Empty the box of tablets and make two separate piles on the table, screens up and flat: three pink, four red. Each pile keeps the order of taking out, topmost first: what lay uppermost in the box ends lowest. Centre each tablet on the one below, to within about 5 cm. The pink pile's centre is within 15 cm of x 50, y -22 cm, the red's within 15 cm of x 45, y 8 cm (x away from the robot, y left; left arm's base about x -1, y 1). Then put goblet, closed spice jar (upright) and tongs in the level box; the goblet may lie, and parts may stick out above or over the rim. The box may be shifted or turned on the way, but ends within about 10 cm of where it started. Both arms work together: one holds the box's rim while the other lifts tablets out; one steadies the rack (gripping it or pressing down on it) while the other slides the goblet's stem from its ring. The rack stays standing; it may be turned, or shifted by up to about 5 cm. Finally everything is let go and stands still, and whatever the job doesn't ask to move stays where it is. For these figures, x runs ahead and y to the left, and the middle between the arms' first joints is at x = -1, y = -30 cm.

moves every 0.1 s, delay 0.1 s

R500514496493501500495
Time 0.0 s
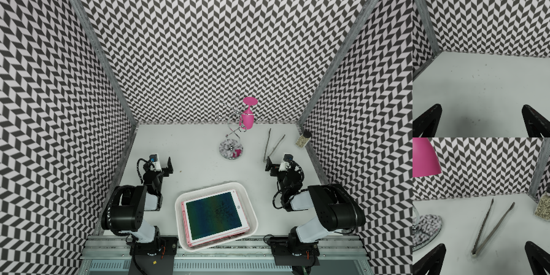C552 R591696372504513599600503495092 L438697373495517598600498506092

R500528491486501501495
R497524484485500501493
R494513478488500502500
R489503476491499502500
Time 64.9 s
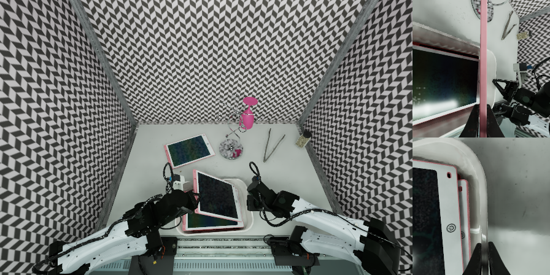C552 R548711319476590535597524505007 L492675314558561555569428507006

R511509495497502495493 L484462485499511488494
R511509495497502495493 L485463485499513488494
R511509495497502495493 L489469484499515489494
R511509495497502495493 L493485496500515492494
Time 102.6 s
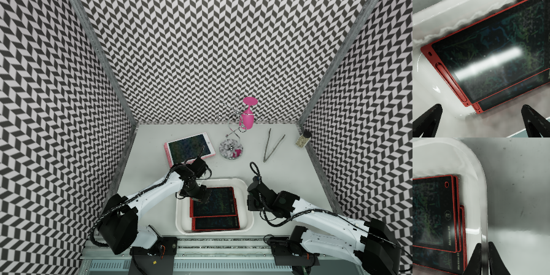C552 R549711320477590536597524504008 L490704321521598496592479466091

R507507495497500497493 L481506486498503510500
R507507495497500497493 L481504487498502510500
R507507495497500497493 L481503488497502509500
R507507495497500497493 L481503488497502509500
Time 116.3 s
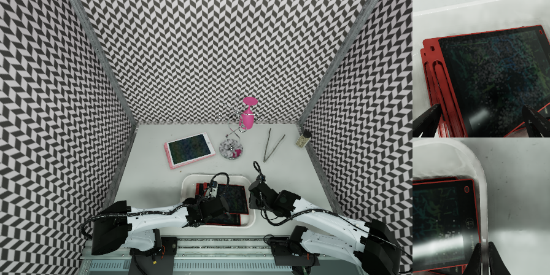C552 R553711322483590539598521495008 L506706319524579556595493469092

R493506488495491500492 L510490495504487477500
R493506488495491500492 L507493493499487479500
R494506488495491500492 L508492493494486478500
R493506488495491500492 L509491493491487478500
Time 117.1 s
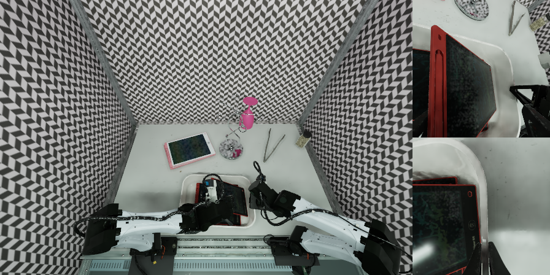C552 R553711322483590540598520495008 L518690318546560566584447490092

R493506488495491500492 L486506498486494494500
R493506488495491500492 L489508496486500495500
R493506488495491500492 L477511504490498499500
R493506488495491500492 L466515511493494503500
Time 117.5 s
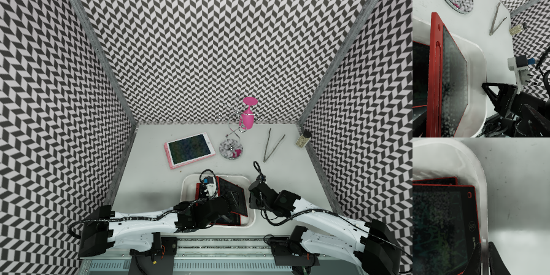C552 R553711322483590540598520495008 L523682317560554559569428496092

R493506488495491500492 L470521506493497505472
R493506488495491500492 L479530498492502507472
R493506488495491500492 L481541495490504509468
R493506488495491500492 L477548497489504511481
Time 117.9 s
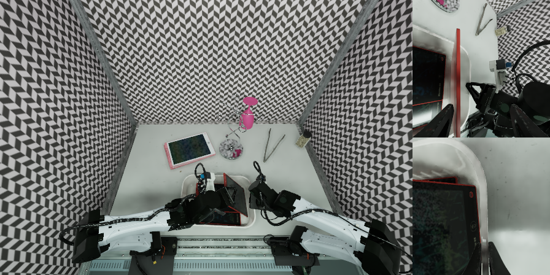C552 R553711322483590540598520495008 L523675318569547556558419496060

R493506488495491500492 L470554503490501514472
R493506488495491500492 L467556506491499516481
R493506488495491500492 L467557505493497517473
R493506488495491500492 L467558504493496518482
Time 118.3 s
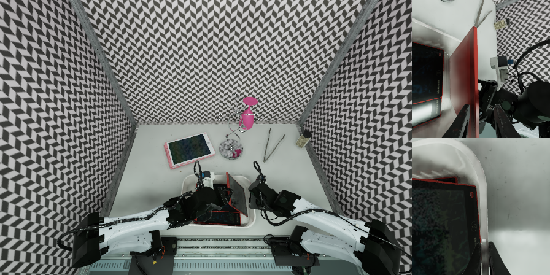C552 R553711322483590540598520495008 L523677319573547550556417496023

R493506488495491500492 L467557501494496518481
R493506488495491500492 L466557501494495519488
R493506488495491500492 L463561500493495520489
R493506488495491500492 L460565499492495522489
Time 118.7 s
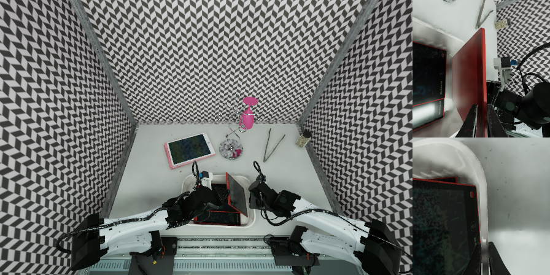C552 R553711322483590540598520495008 L521679319574546550555416496011

R493506488495491500492 L461564499492495523490
R493506488495491500492 L464563499492495523490
R493506488495491500492 L463562497492495525490
R493506488495491500492 L461562496491496526490
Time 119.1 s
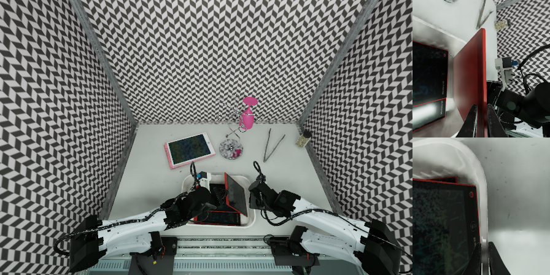C552 R553711322483590540598520495008 L520680319574545550554416496010

R493506488495491500492 L461562496491496526490
R493506488495491500492 L460557496491496526490
R493506488495491500492 L459552496491496526490
R493506488495491500492 L462542498493496523490
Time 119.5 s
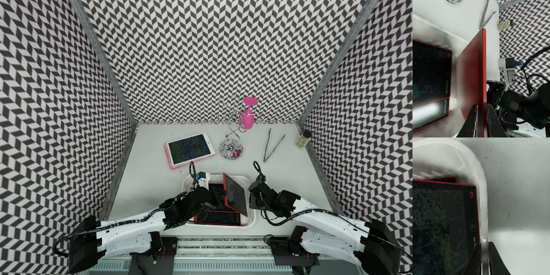C552 R553711322483590540598520495008 L518681320572548550556417498010

R493506488495491500492 L467530500495495518491
R493506488495491500492 L471528500495495516491
R493506488495491500492 L473527500495495514492
R493506488495491500492 L475528501495495513492
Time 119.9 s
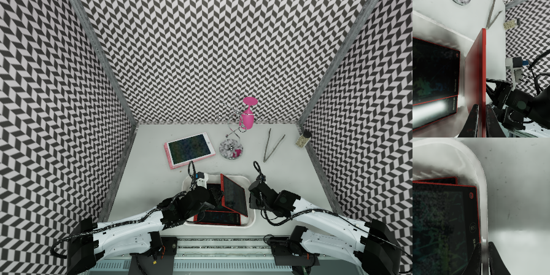C552 R553711322483590540598520495008 L515682319570552550561421498008

R493506488495491500492 L475528501495495513492
R493506488495491500492 L475528501495495513492
R493506488495491500492 L475528501495495513492
R493506488495491500492 L477527500495495512493
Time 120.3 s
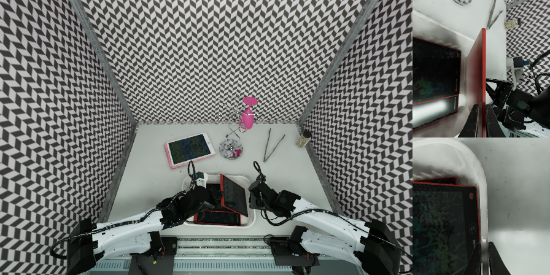C552 R553711322483590540598520495008 L515682319569553550562421498008

R493506488495491500492 L481526499495496511493
R493506488495491500492 L484524498496497510493
R493506488495491500492 L487521498497498509494
R493506488495491500492 L490517499497498507494
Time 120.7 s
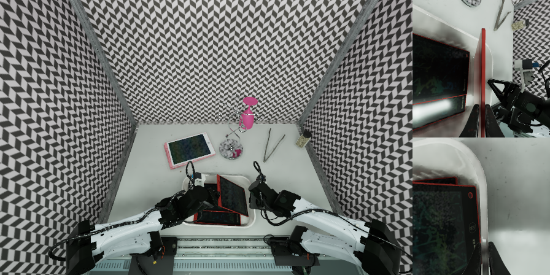C552 R553711322483590540598520495008 L511686319565558550566425501006

R493506488495491500492 L494510499498499504494
R493506488495491500492 L497508499
R493506488495491500492 L499506499
R493506488495491500492 L500505499
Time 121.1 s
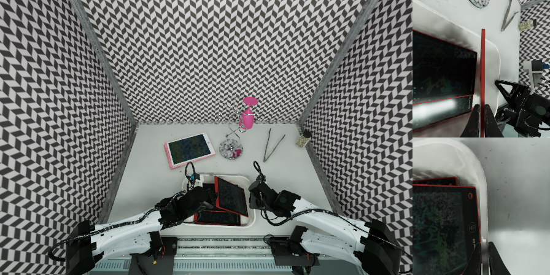C552 R553711322483590540598520495008 L509688320562560550569427503005

R493506488495491500492 L500505499
R493506488495491500492 L500504499
R493506488495491500492 L500504499
R493506488495491500492 L500504498
R493506488495491500492 L500504498
R493506488495491500492 L500504499
R493506488495491500492 L500504499
R493506488495491500492 L500503498
R493506488495491500492 L501502498
R493506488495491500492 L500502499
R493506488495491500492 L500502499
R493506488495491500492
R493506488495491500492 L495489498500501498495
R493506488495491500492 L490477497499501496495
R493506488495491500492 L485463497500502493495
R493506488495491500492 L483447497502503490495
R493506488495491500492 L485434499504503486495
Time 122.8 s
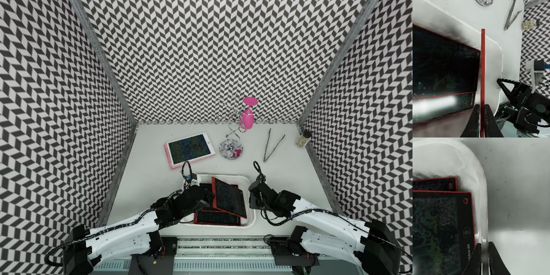C552 R553711322483590540598520495008 L505687319562563548568427507005

R493506488495491500492 L488425500507504484495
R493506488495491500492 L484430502508502484495
R493506488495491500492 L478439504509499486495
R493506488495491500492 L470456508509494489495
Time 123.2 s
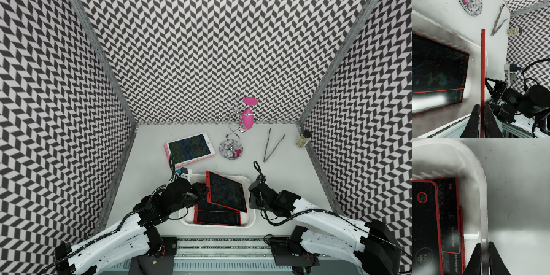C552 R553711322483590540598520495008 L499672320567555549560420508005

R493506488495491500492 L465467511509491491495
R493506488495491500492 L468473511510491493495
R493506488495491500492 L467481512510490494495
R493506488495491500492 L466488511509490495495
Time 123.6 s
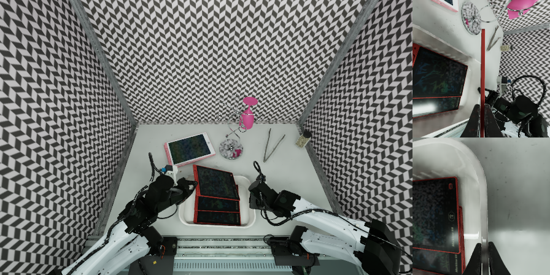C552 R553711322483590540598520495008 L487667324563549560552416514005

R493506488495491500492 L466490513509489496495
R493506488495491500492 L465488513510489496495
R493506488495491500492 L466486513512490496495
R493506488495491500492 L467485512512490496495
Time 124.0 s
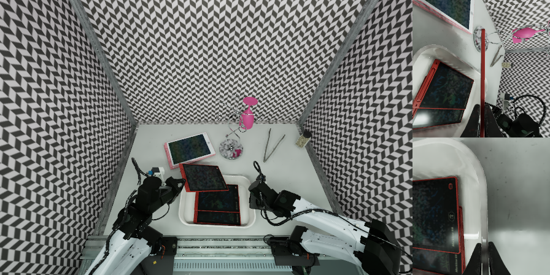C552 R553711322483590540598520495008 L474671329552548570547415523005

R493506488495491500492 L468484513513491497495
R493506488495491500492 L470482513514491498495
R493506488495491500492 L469481514514491499495
R493506488495491500492 L469479516516491500495
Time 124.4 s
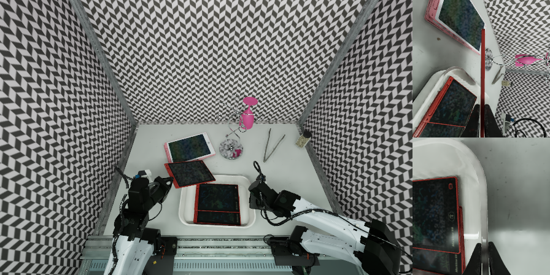C552 R553711322483590540598520495008 L460676333539548579540414533005

R493506488495491500492 L468477518517491501495
R493506488495491500492 L467477519517490502495
R493506488495491500492 L466477520517490503495
R493506488495491500492 L465477521516489503495
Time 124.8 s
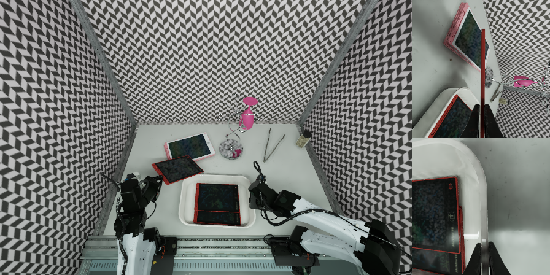C552 R553711322483590540598520495008 L447679338526546585531413537005

R493506488495491500492 L463477522516488504495
R493506488495491500492 L462476522516488505495
R493506488495491500492 L460475522516487506495
R493506488495491500492 L458474522516486506495
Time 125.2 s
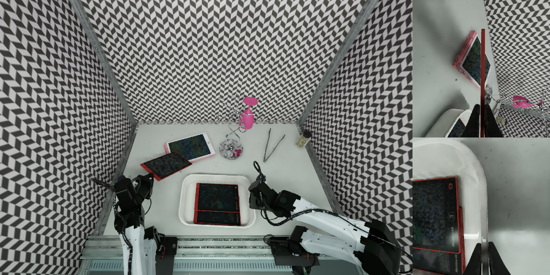C552 R553711322483590540598520495008 L435682342511544589523412541005

R493506488495491500492 L457474522516485506495
R493506488495491500492 L454474523516484507495
R493506488495491500492 L453473522516483508495
R493506488495491500492 L451474522516483508495
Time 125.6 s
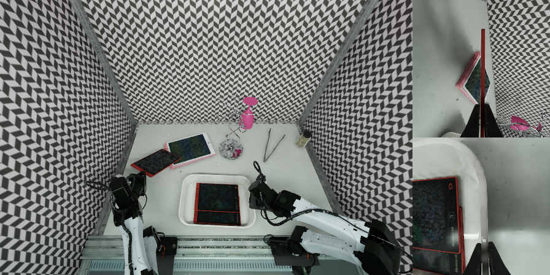C552 R553711322483590540598520495008 L423687347498544590515411543005

R493506488495491500492 L450474522516482509495
R493506488495491500492 L457472519516485509495
R493506488495491500492 L461476518516486510495
R493506488495491500492 L462481518517487511495
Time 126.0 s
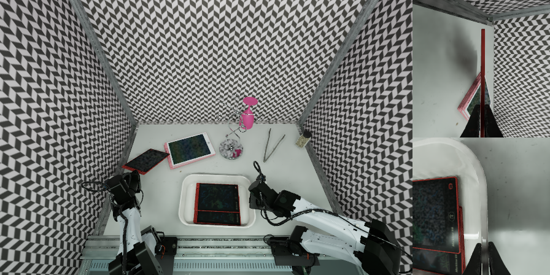C552 R553711322483590540598520495008 L412692351486545588506411546005

R493506488495491500492 L467492516516490510495
R493506488495491500492 L473496513516492511495
R493506488495491500492 L480481512517495512495
R493506488495491500492 L485480510516497512495
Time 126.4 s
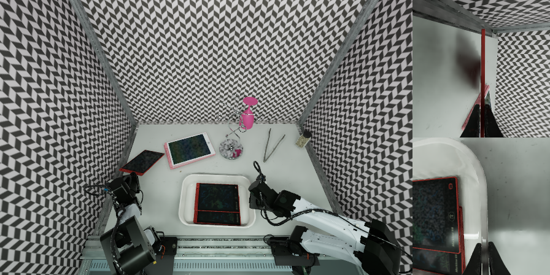C552 R553711322483590540598520495008 L406702354478543588502410544005

R493506488495491500492 L487483508514497511495
R493506488495491500492 L488486508513497511495
R493506488495491500492 L489487507512498510495
R493506488495491500492 L490486506510498509495
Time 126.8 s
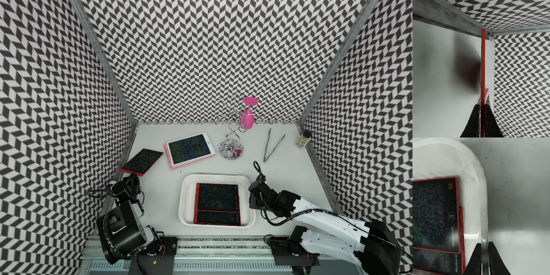C552 R553711322483590540598520495008 L404706355476535590504407537005

R493506488495491500492 L491487504508498508495
R493506488495491500492 L492487503506498506495
R493506488495491500492 L492489502504498505495
R493506488495491500492 L493491502503498505495
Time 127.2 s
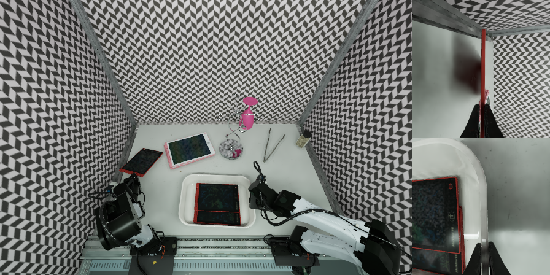C552 R553711322483590540598520495008 L404707355475532591505406535005

R493506488495491500492 L493494501502498504495
R493506488495491500492 L493495501502498504495
R493506488495491500492 L494494501501498504495
R493506488495491500492 L494494501501498504495
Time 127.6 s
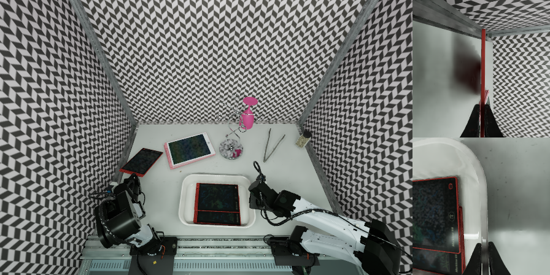C552 R553711322483590540598520495008 L404708355475532591505406534005

R493506488495491500492 L494494501501498504495
R493506488495491500492 L494494501501498504495
R493506488495491500492 L494494501501498504495
R493506488495491500492 L494494501501498504495
R493506488495491500492 L494494501501498504495
R493506488495491500492 L495494501501499503495
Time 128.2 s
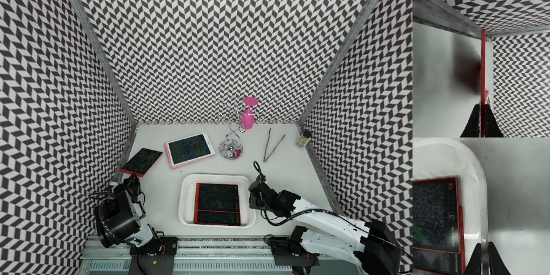C552 R553711322483590540598520495008 L404708355474532591506406534005

R493506488495491500492 L496494501
R493506488495491500492 L497495501
R493506488495491500492 L498495502
R493506488495491500492 L499495502
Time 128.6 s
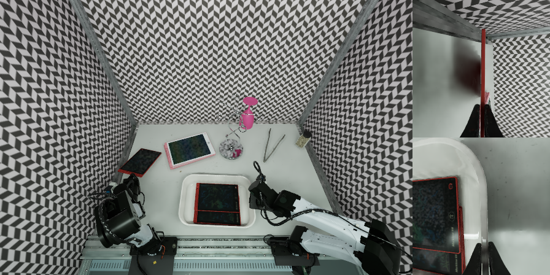C552 R553711322483590540598520495008 L403707355472532591507407535005

R493506488495491500492 L500495502
R493506488495491500492 L500495502
R493506488495491500492 L500495502
R493506488495491500492 L500496502
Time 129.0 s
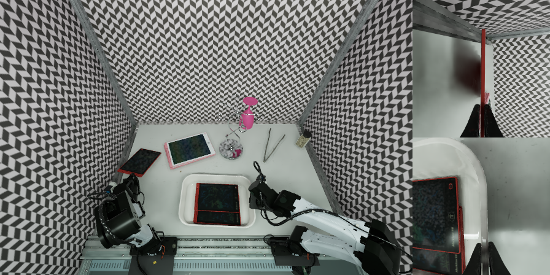C552 R553711322483590540598520495008 L402707355472532591507407535005

R493506488495491500492 L501496502
R493506488495491500492 L501496502
R493506488495491500492 L501496502
R493506488495491500492 L500496501
R493506488495491500492 L500496501
R493506488495491500492 L500497501
R493506488495491500492 L500497501
R493506488495491500492 L500497501
R493506488495491500492 L500498501
R493506488495491500492 L500498501
R493506488495491500492 L501498501
R493506488495491500492
R493506488495491500492
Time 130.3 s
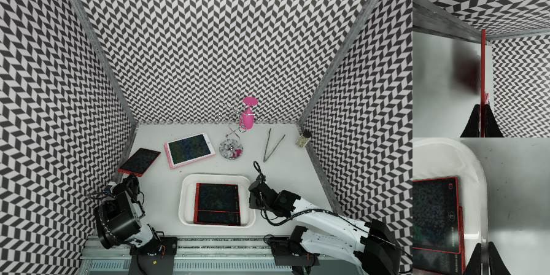C552 R553711322483590540598520495008 L402707355472531591508406534005

R493506488495491500492
R493506488495491500492
R493506488495491500492
R493506488495491500492
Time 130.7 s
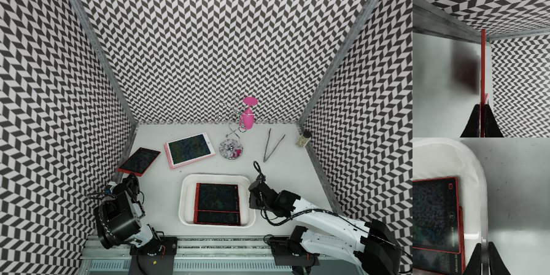C552 R553711322483590540598520495008 L402706355472531591508406534005

R493506488495491500492
R493506488495491500492 L500506501496500501514
R493506488495491500492 L500511502492500502509
R493506488495491500492 L500516502489500503521
R493506488495491500492 L502523501485500503512
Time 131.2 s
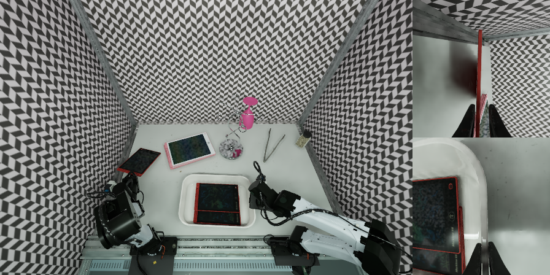C552 R553711322483590540598521495008 L401705356472530591509406534018

R493506488495491500492 L503529498482499503521
R493506488495491500492 L503532497480499503514
R493506488495491500492 L502532496480499503521
R493506488495491500492 L501532495479499503514
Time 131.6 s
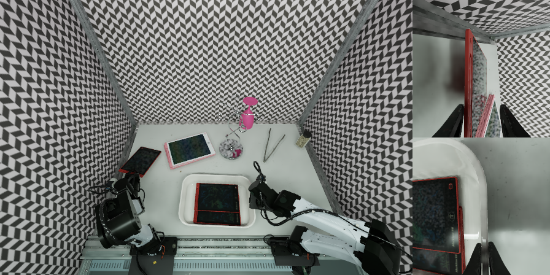C552 R553711322483590540598521495008 L402708359471537588513410542044

R493506488495491500492 L498529483482498502512
R493506488495491500492 L496525473484499501505
R493506488495491500492 L495511464487499501513
R493506488495491500492 L496498461489499500510
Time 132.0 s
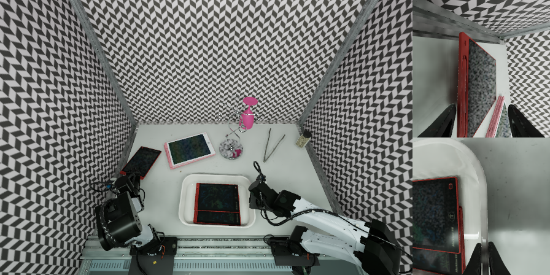C552 R553711322483590540598521495008 L400710357468544584515415550062

R493506488495491500492 L502482466489501498527
R493506488495491500492 L508476472487503495522
R493506488495491500492 L520484488481509494511
R493506488495491500492 L532496501476515493500
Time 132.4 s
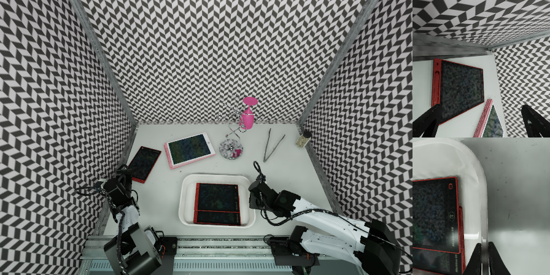C552 R553711322483590540598521495008 L397691350463537585521414546090

R493506488495491500492 L543520506470519492500
R493506488495491500492 L551532506468522494500
R493506488495491500492 L552536501469522496500
R493506488495491500492 L550533498471522499500
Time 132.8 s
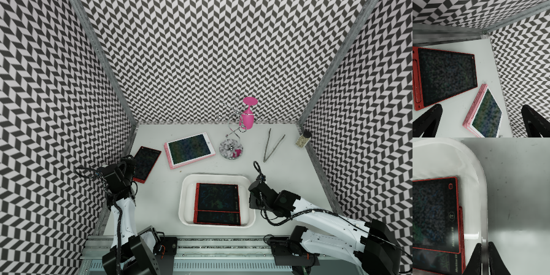C552 R553711322483590540598521495008 L407684357480549585530421553090

R493506488495491500492 L549530495473522501500
R493506488495491500492 L547527494474522503500
R493506488495491500492 L546527491475523505500
R493506488495491500492 L545526488475523506500
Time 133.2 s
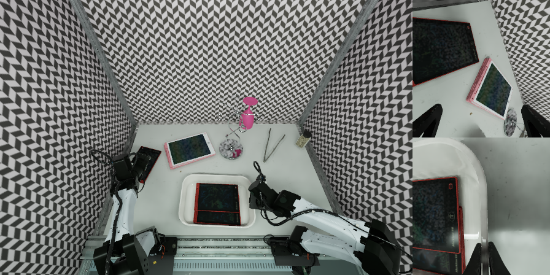C552 R553711322483590540598521495008 L421685360496560580543429556090

R493506488495491500492 L544526485476523507500
R493506488495491500492 L543526482476523507500
R493506488495491500492 L541526479477522508500
R493506488495491500492 L540526477477522509500
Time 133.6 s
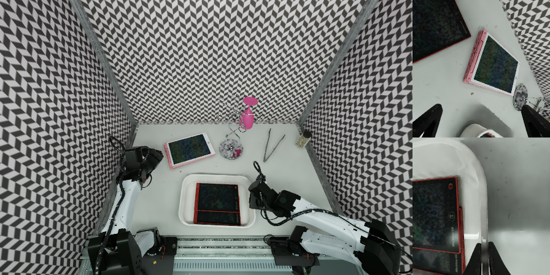C552 R553711322483590540598521495008 L438686362513571569562440550090

R493506488495491500492 L539525474478523510500
R493506488495491500492 L537525473479523511500
R493506488495491500492 L534524470479523511500
R493506488495491500492 L533524468479524512500
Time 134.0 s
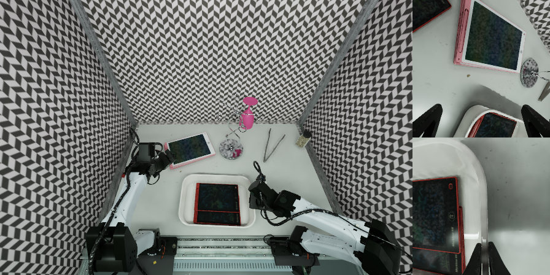C552 R553711322483590540598521495008 L453687360523579556577449539090

R493506488495491500492 L531524467480524513500
R493506488495491500492 L530524465480524513500
R493506488495491500492 L527524462481524514500
R493506488495491500492 L525523461481524514500
